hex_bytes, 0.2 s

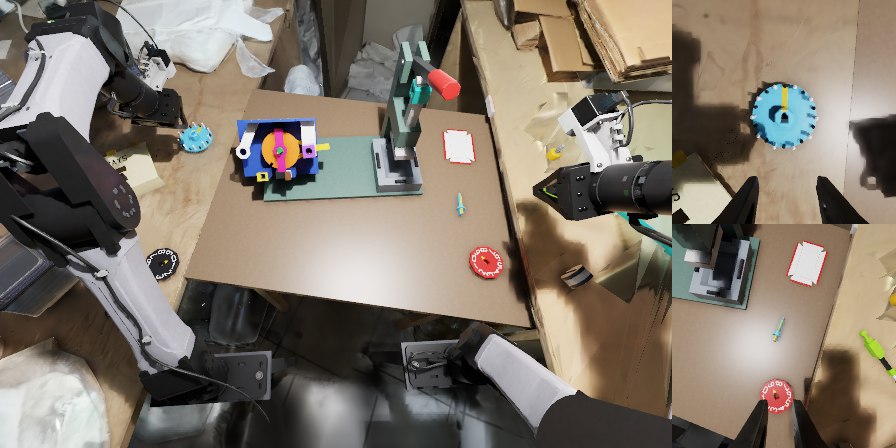R 330 373 229, -12 85 51, 97 0 23, 19. L -352 488 461, 2 94 34, 100 1 -9, 43. Camera 599, 1 91 41, 100 -1 0

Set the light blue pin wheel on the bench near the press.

800800800800800800CA38078008308037FB802877
